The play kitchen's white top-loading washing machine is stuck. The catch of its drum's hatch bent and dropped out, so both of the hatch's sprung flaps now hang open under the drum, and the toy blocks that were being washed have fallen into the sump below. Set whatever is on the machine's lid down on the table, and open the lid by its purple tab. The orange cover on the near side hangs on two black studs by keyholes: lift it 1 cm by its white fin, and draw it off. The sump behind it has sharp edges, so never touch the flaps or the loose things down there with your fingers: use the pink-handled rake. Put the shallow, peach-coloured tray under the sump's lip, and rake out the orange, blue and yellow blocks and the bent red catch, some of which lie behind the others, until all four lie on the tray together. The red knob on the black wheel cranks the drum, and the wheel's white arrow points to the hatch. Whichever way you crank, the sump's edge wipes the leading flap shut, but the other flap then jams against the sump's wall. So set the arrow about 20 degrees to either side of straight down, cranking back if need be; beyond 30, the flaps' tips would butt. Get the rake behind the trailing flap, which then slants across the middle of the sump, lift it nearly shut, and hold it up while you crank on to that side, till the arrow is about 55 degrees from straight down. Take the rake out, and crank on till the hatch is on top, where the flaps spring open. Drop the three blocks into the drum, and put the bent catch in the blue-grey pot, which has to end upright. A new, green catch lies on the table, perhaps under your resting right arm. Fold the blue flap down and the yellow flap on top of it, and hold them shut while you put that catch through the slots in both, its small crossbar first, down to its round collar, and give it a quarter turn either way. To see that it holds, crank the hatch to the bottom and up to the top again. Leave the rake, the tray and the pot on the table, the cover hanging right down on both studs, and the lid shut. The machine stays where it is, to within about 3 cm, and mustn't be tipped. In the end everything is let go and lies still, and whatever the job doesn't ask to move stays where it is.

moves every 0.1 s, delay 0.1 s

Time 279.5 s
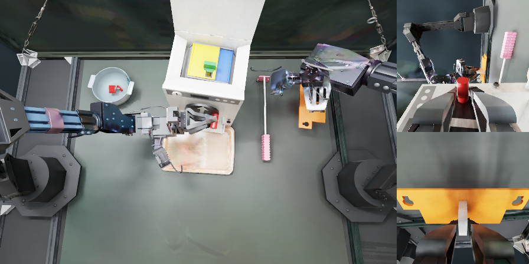C577 R587660314543590495487501401011 L512642293600497500497400498016

R497496501 L500503496
R497497500 L500503495
R497497500 L500503495
R497497500 L500504496
R496497500 L500505496
R496497500 L500503496
R497497500 L500504496
R497497500 L500503496
R497497500 L500503495
R497497500 L500504496
R497497500 L500503496
R497497501 L500503496
R498498501 L500503495
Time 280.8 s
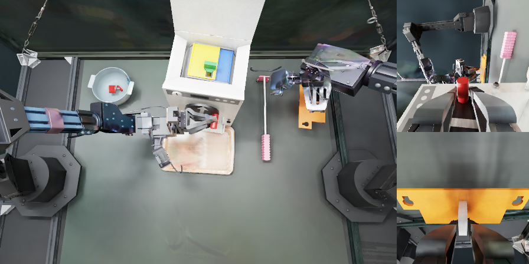C577 R587660314543590496487501401011 L512642293600497500497400498016

R498499501 L500504496
R498499500 L500504496
L500504496
R495497493502498500490 L500505496500501502521
R492494486505497499490 L500505496500501502521
R484489470512494500490 L494503496500501502516
R479486456517492500490 L488501496
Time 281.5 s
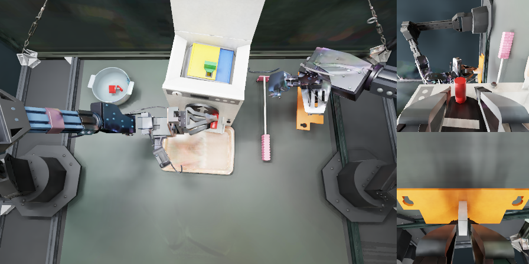C577 R584657310542591503489509401011 L512643292600499500499400498035

R470483447522489503490 L475497495
R466482442525488505490 L464492496499500499500
R462483444527490509490 L455480493495499500500
R461485448527493512490 L452472488491499502500
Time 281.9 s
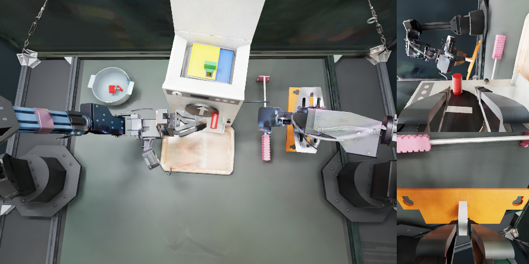C577 R570650290533588535498538407011 L501643291600501500501400501035

R459489456526499515490 L453457483484497503500
R457492462526503517490 L456449481479495503500
R452494471525510521490 L463442484475493502500
R449496476524514523490 L469442487473491502500
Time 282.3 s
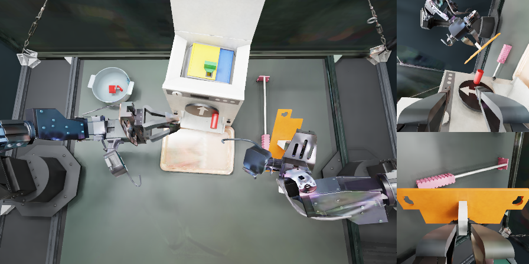C577 R555647275517578560482563424011 L486625287600504507502404528035

R447500485522518526490 L477445496471488501500
R447502490521520527490 L484446504470486500500
R448506497520522529490 L495447516468483498500
R448507502519523530490 L502447524468481498500
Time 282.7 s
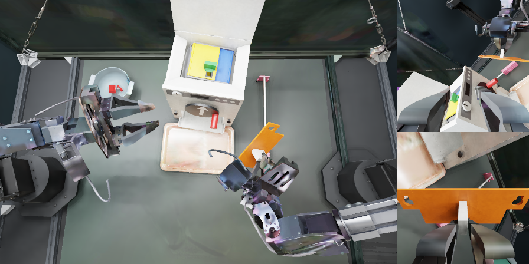C577 R537649270512565575442566452011 L479606289597509522493423564035

R449510508518523531490 L510452531467478498500
R450512513517523532490 L516454535466477497500
R451514521516523533490 L523461541467474496500
R452515525516523533490 L527464546471472497500
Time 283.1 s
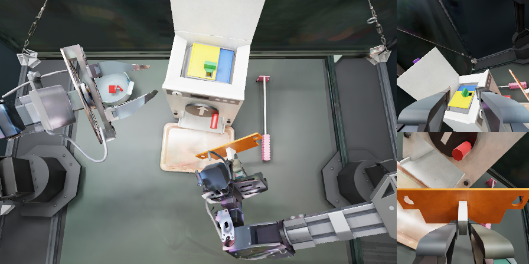C577 R518654272512554584410542486011 L484591301588521543467462586035

R455515529514521531490 L531466551475472496500
R459515531513520529490 L534469553475471493500
R468512532510514522490 L537472557475470490500
R476510532508510516490 L539473559478469488500
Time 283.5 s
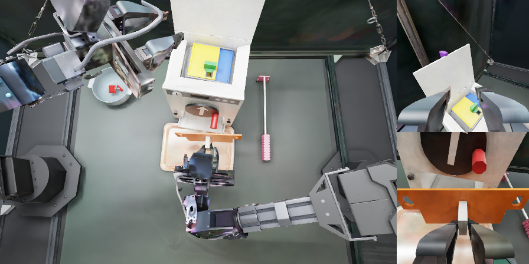C577 R504662282516546588401509514011 L496580319571532563435497576035

R486506528505505509490 L536477559482471488500
R493504524503502504490 L532479556486475488500
R496500516 L525483548492483491500
R497499511 L519486541496489494500
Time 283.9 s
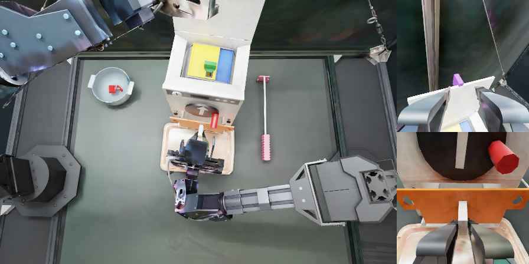C577 R501665290517544588402502519011 L508575339554538575416522550035

R498497506 L513489532499494497500
R498496503 L508490526
R498496502 L504491517
R499496503 L502491512
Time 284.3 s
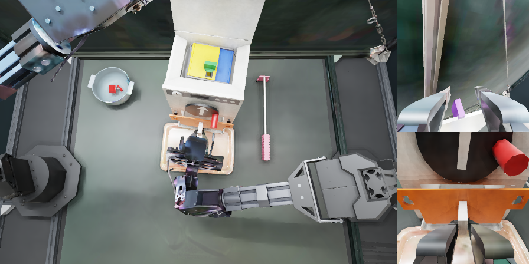C577 R500665291517544588402502518011 L513575349551539576414527544035

R498495503 L501491506
R499496502 L499491502503501501500
R499495502 L498490501503501501500
R499495503 L497490501
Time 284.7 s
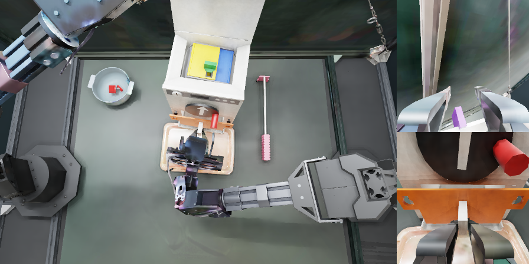C577 R500665291517544588402502518011 L513575350551539576414527544035

R499495502 L497490501
R499495502 L497490500503500501500
R499496502 L497490500503500501500
R499496502 L497490500503501500500
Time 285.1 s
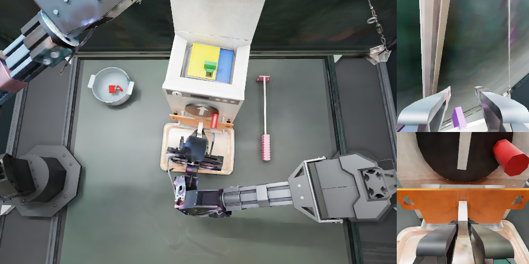C577 R500665291517544588402502518011 L513575351551540576414527544035

R499496502 L497490500503501500500
R499496503 L497490499503501501500
R499495502 L497491500503501501500
R499496502 L497491500503501501500
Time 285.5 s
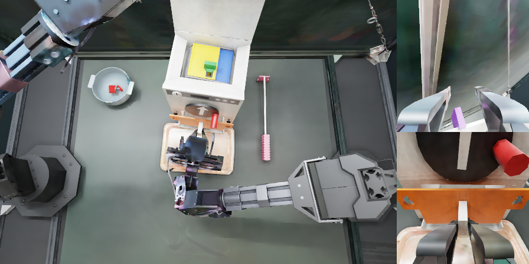C577 R500665291517544588402502518011 L514575351552540576414527544035

R499496502 L497490500503500501500
R499496503 L496490500503500501500
R499496502 L497491500503500501500
R500498501501501502490 L497490500503501500500
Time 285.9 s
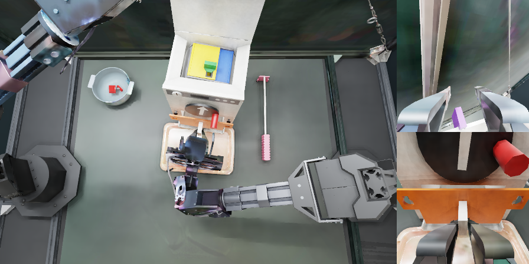C577 R500665291517544588402501518011 L513575351551540576414527544035

R500498501 L497491500503501501500
L498491499503501501500
R500498501 L497491499503500501500
R500498501 L497490499503500500500
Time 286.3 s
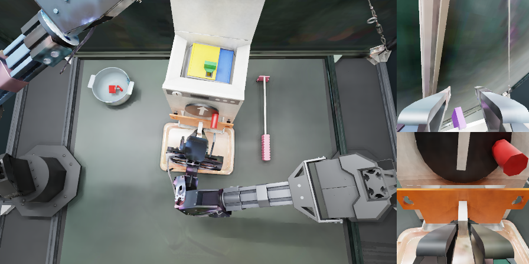C577 R500665291517544588402500519011 L513575351551540576414527544035

R500498501 L497490500503500500500
L498491499503501500500
L498491500503501501500
L498491499503501501500
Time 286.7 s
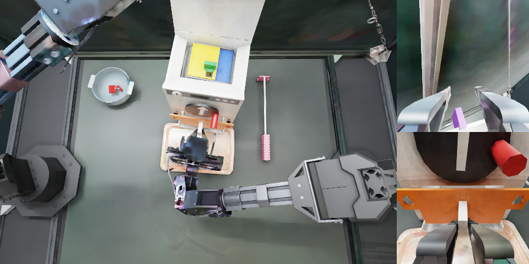C577 R500665291517543589402500519011 L513575351552540576414527544035

L497491500503500501500
L497491500503500501500
L497491500503500500500
L497490500503501500500
L498491499503501500500
L497492499
L496492500503500501500
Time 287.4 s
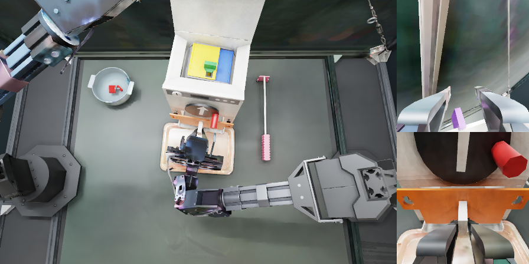C577 R500665291517543589402500519011 L514575351552539576415527544035

L497491499503500501500
L496491499
L496491499
L497491499503501500500
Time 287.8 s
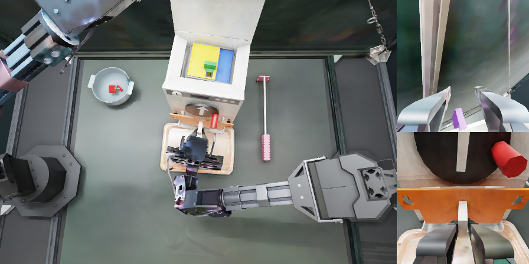C577 R500665291517543589402500519011 L514575351552539576414526544035

L498491498503501500500
L497491499
L496491499
L496492499
R500500501 L497492498
R500500502 L496492499
R502500505500501500490 L496491499
R503501508 L496492499
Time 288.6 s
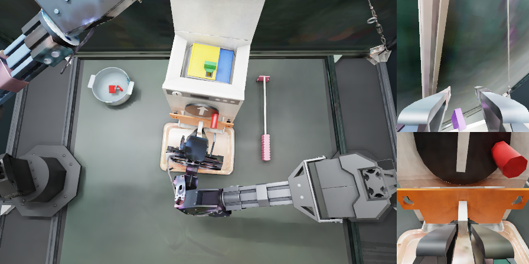C577 R500665292517543589402500519011 L514575351552539576414527544035

R503501510500502500490 L497491499
R503501509 L497491499
R503501507 L497492498
R502500506500501500490 L497491499
